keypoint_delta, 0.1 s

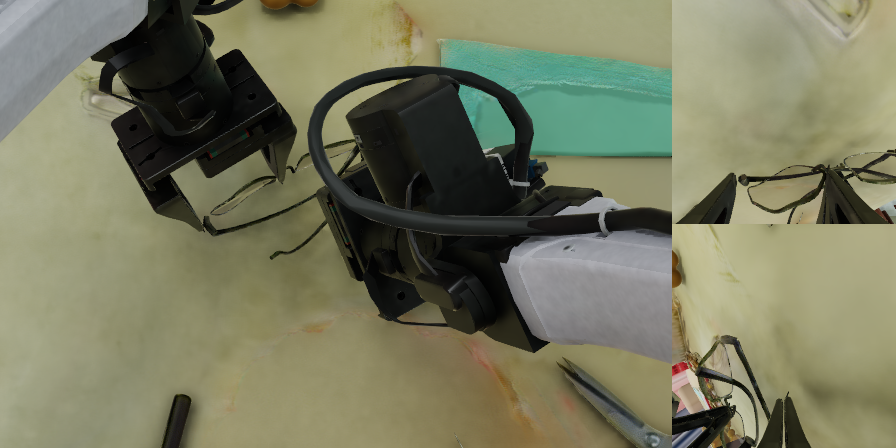R 8 672 396, -37 75 54, 39 66 -65, 0. L -74 651 410, 24 97 -7, 84 -17 51, 63. Camera 700, 0 86 51, 100 0 0

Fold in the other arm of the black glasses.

R497502502500502498500502497 L500500500496501497504499502
